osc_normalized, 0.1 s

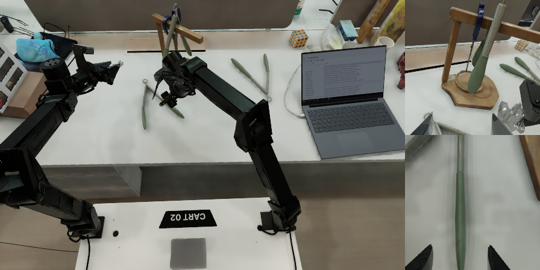R 436 40 93, 30 29 -91, 67 -74 -1, 45. L 464 229 244, 77 -60 -23, -54 -79 29, 46. Camera -138 -47 847, 48 -1 -88, -3 -100 0

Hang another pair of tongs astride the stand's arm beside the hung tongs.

[-0.006, -0.003, -0.001, -0.008, 0.010, 0.007, -0.02, 0.000, 0.000, 0.000, 0.000, 0.000, 0.000, -0.02]
